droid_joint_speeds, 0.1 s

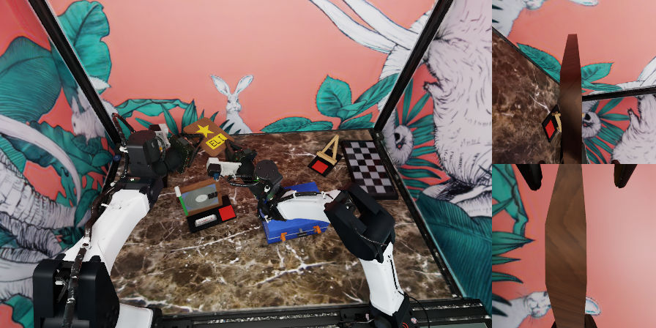R joints 45 121 75 58 12 -73, 460 85 254, 85 50 19, 1 -37 93, 8. L joints -6 84 63 5 30 -65, 440 168 290, 77 -59 -24, 1 -37 93, 40. Camera -86 54 827, 63 -3 -78, -6 -100 -1

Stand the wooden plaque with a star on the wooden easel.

[0.00, 0.00, 0.00, 0.00, 0.00, 0.00, 1.00, 0.03, 0.02, 0.01, 0.02, 0.07, 0.01, 0.58]
